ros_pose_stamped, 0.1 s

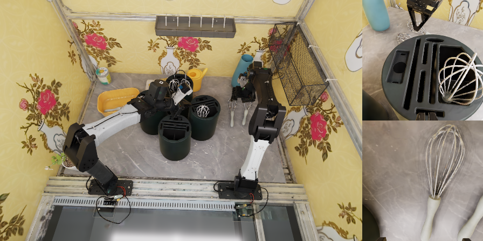R 448 -322 135, 19 19 -96, 6 -98 -18, 61. L 318 -50 253, 36 -81 -46, -92 -40 0, 1. Camera -199 -27 941, 53 1 -85, 3 -100 1
right_pose: {position: {x: 0.4476, y: -0.3218, z: 0.1345}, orientation: {x: -0.990, y: -0.020, z: -0.099, w: 0.094}}
right_gripper: {position: 0.0612}
left_pose: {position: {x: 0.3183, y: -0.0503, z: 0.2530}, orientation: {x: 0.715, y: -0.467, z: 0.435, w: 0.285}}
left_gripper: {position: 0.0013}

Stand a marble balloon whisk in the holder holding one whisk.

right_pose: {position: {x: 0.4520, y: -0.3306, z: 0.1236}, orientation: {x: -0.996, y: 0.024, z: -0.069, w: 0.056}}
right_gripper: {position: 0.0624}
left_pose: {position: {x: 0.3207, y: -0.0556, z: 0.2571}, orientation: {x: 0.704, y: -0.485, z: 0.427, w: 0.296}}
left_gripper: {position: 0.0018}
